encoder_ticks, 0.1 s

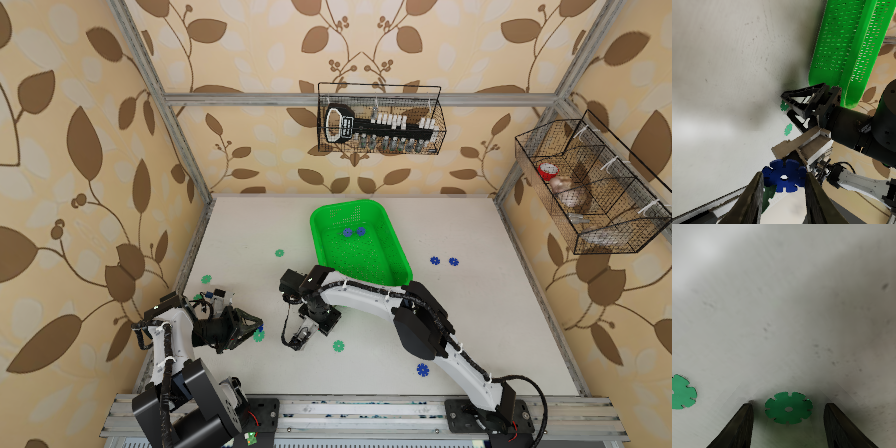R joints 62 140 119 -69 0 -83, 225 110 13, 0 0 -100, 58 81 0, 50. L joints 35 66 38 -74 52 11, 176 269 126, 34 -71 -62, 33 -52 79, 31. Camera -114 63 882, 64 0 -77, 0 -100 0
2750,3641,3400,1267,2052,1107,50,2450,2801,2486,1205,2634,2178,31

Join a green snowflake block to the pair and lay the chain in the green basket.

2750,3645,3398,1268,2054,1107,42,2450,2801,2486,1205,2634,2178,20
